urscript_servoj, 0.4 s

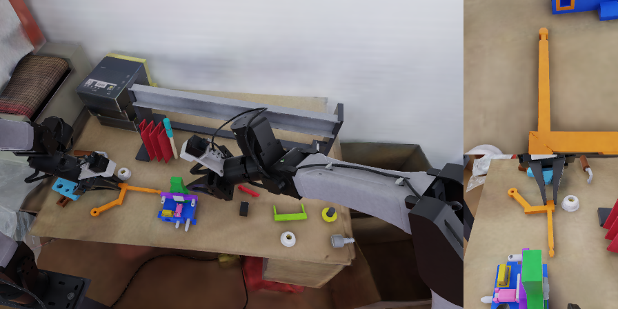R joints 53 118 83 -2 -34 -24, 257 99 126, -4 87 -49, 100 5 0, 37. L joints 10 100 45 -35 51 101, 266 320 18, 11 -76 -64, -99 -4 -12, 15. Camera -49 -39 673, 57 10 -81, 17 -99 0
servoj([0.9203, 2.0613, 1.4554, -0.0304, -0.5890, -0.4122]) # right
rq_move(152) # right
servoj([0.1775, 1.7515, 0.7815, -0.6182, 0.8840, 1.7715]) # left
rq_move(215) # left

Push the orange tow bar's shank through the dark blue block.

servoj([0.9203, 2.0613, 1.4570, -0.0304, -0.5890, -0.4122]) # right
rq_move(151) # right
servoj([0.1695, 1.7669, 0.7561, -0.6814, 0.9245, 1.7507]) # left
rq_move(254) # left
